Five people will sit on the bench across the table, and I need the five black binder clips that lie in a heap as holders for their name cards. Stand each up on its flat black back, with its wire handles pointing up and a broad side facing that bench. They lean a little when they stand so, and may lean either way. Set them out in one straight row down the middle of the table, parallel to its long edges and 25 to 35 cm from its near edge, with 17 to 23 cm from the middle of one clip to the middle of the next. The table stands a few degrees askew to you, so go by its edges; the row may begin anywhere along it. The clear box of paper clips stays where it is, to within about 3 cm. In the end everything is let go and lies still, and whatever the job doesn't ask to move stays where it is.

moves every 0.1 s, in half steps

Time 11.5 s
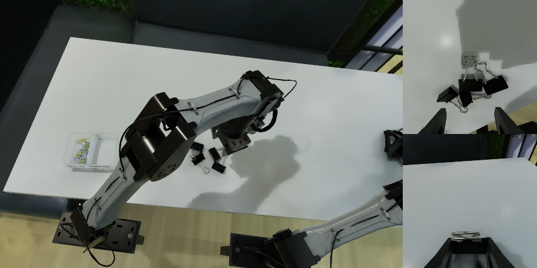C564 R683675341504534594600506494039 L528663315481598490548500412059

R497508494
R498508498
R498506498
R498506498
R498506498
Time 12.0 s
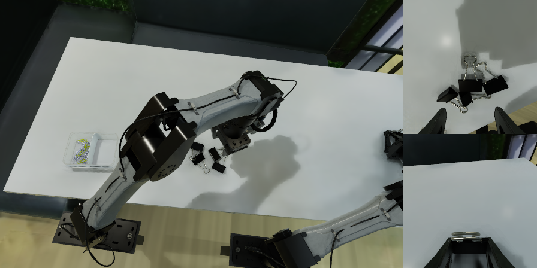C564 R683675341503534594600507494039 L528663315481598490548500412059

R498506498
R500506498
R500506498
R500506500
R500506498
R500506498498502500519 L487516490498488498500
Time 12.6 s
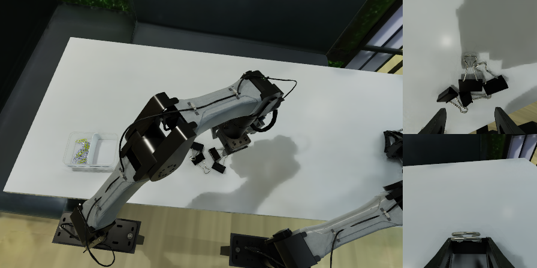C564 R683675341503533594600507495042 L528664315481598490548500412059

R500506500498502500519 L473534479496476499500
R502504500498502500512 L471536476497470496500
R504506499 L480514483503466490500
R504506499 L502486498508474483500
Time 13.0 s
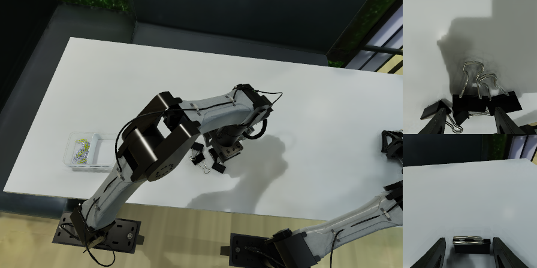C564 R682675341502533594600507495057 L525674313480597487556501417059

R504506499 L513474504508482483500
R504506499 L510484503504490487500
R504506499 L502494498503492490500
R504506499 L497502494501494492500
